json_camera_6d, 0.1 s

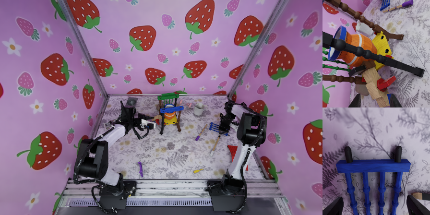R 455 158 983, 1 64 76, -42 70 -58, 79. L -61 88 861, 80 -2 60, -9 98 15, 36. Camera 882, -1 -64 -77
{"right": {"position": [0.455, 0.158, 0.983], "rotation": [0.908, 0.316, -0.275, -0.419, 0.696, -0.583], "gripper": 0.079}, "left": {"position": [-0.061, 0.088, 0.861], "rotation": [0.596, 0.174, -0.784, -0.088, 0.985, 0.152], "gripper": 0.036}}

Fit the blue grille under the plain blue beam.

{"right": {"position": [0.454, 0.163, 0.990], "rotation": [0.908, 0.317, -0.273, -0.418, 0.697, -0.583], "gripper": 0.079}, "left": {"position": [-0.061, 0.088, 0.861], "rotation": [0.596, 0.174, -0.784, -0.088, 0.985, 0.152], "gripper": 0.036}}
